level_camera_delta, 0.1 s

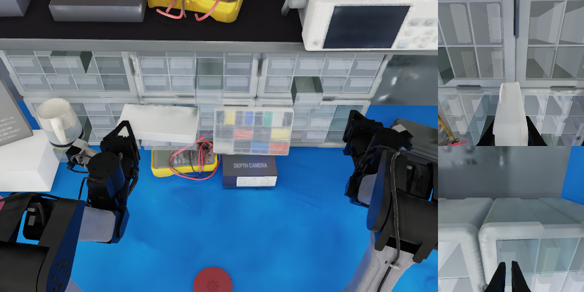R 343 661 631, 3 6 100, -1 100 -6, 9. L -207 634 558, -1 0 100, 0 -100 0, 25. Camera 820, 1 78 63, 100 -1 0

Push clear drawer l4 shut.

R497507507498498500499 L500479498501500500475
